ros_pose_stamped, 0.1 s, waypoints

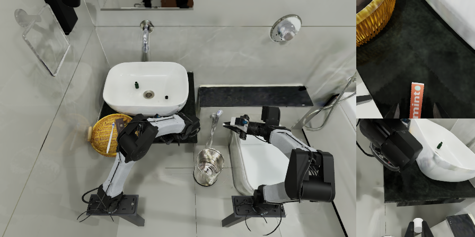R 313 -185 160, 36 87 -34, 90 -22 38, 10. L 343 117 33, 41 57 -72, 81 -58 0, 39. Camera -151 20 905, 56 1 -83, 1 -100 -1
right_pose: {position: {x: 0.3127, y: -0.1850, z: 0.1599}, orientation: {x: -0.568, y: -0.588, z: -0.534, w: 0.214}}
right_gripper: {position: 0.0096}
left_pose: {position: {x: 0.3434, y: 0.1171, z: 0.0326}, orientation: {x: -0.823, y: -0.425, z: -0.336, w: 0.171}}
left_gripper: {position: 0.0386}

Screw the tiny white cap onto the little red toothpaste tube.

right_pose: {position: {x: 0.3126, y: -0.1846, z: 0.1607}, orientation: {x: -0.566, y: -0.588, z: -0.536, w: 0.216}}
right_gripper: {position: 0.0021}
left_pose: {position: {x: 0.3406, y: 0.1143, z: 0.0247}, orientation: {x: -0.864, y: -0.451, z: -0.199, w: 0.105}}
left_gripper: {position: 0.0393}
